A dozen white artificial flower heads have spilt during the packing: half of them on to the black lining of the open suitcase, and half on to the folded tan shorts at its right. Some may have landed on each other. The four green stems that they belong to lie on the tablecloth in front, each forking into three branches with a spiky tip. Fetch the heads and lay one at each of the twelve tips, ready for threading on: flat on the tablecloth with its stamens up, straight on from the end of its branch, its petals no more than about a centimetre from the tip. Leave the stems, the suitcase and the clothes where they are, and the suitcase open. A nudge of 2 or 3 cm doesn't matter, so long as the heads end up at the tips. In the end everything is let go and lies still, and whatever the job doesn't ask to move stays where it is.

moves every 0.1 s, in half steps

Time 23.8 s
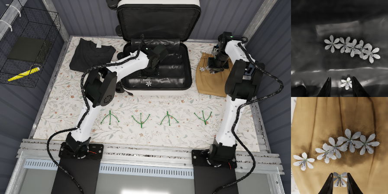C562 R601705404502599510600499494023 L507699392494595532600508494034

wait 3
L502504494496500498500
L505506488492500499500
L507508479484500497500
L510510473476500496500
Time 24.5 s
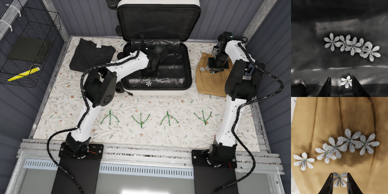C562 R601705404502599510600499494023 L507699390495595529600507494034

L512512471470500496500
L512520473468500496500
L504536474470500500500
L500550468468500504500
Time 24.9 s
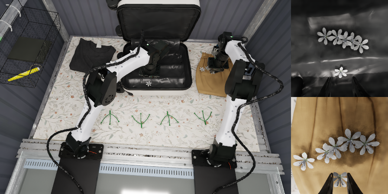C562 R601705404502599510600499494023 L510696388499598522600503493034

L498550470470498504500
L501540480476498502500
L501540482480498501500
L499542482484498503500
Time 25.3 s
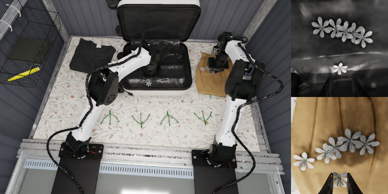C562 R601705404502599510600499494023 L510698385499599515600502493034

L499540488488498503500
L497540490488498503500
L497540490488500503500
L497540490488500505500
L497540490488500505500
L497540490488500505500
L495540490488500505500
L495540490488500505500
L495540490488500505500
L495540490488500505500
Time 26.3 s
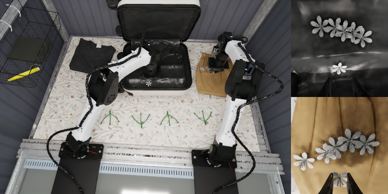C562 R601705404502599510600499494023 L510699385499599514600502494034

L495538490488500505500
L495534490490500505500
L497524492492500503500
L498512494
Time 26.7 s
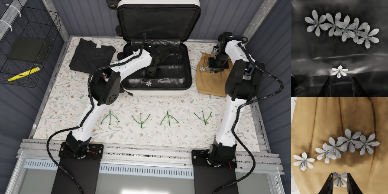C562 R601705404502599510600499494023 L510702384498599512600503494034

L498510494
L498510496
L496510496
L496510496
L496510496
L496510496
L496510496
L496510496
L496508496
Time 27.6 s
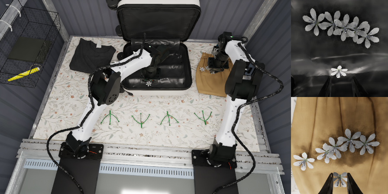C562 R601705404502599510600499494023 L510702384498599511600502494034

L496506498
L496506498
L494512498
L492518501496500504500
L490524499494500504500
L490528501494498504500
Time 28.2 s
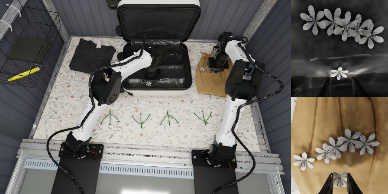C562 R601705404502599510600499494023 L510704384497600510600503494034

L492524501494498504500
L492520501496498504500
L494516502
L496510504
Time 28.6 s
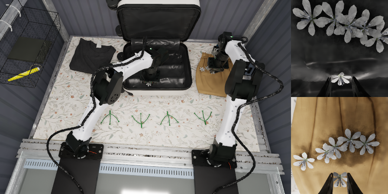C562 R601705404502599510600499494023 L509707383496600508600505494034

L494516504498498502500
L490524503496498504500
L488526501494498506500
L488524501496498506500
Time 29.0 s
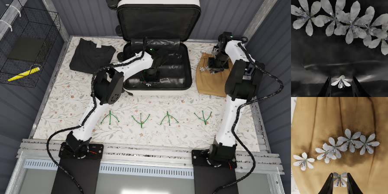C562 R601705404502599510600499494023 L509708383495600507600506494034

L490520503496498504495
L490520505498498504495
L490520505498498504494
L488518505498498506494
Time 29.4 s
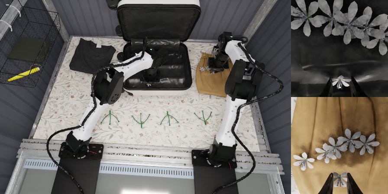C562 R601705404502599510600499494023 L510708383496600507600505494027

L486518503498498506494
L486518503498498506494
L484518503499498508494
L484518503499498508494
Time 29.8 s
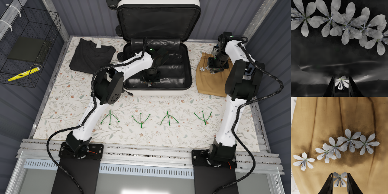C562 R601705404502599510600499494023 L510708383497600507600504494022

L482518503499498508495
L484518503499498508495
R500486498 L490494507500498506507
R498472498 L497468512502500504500
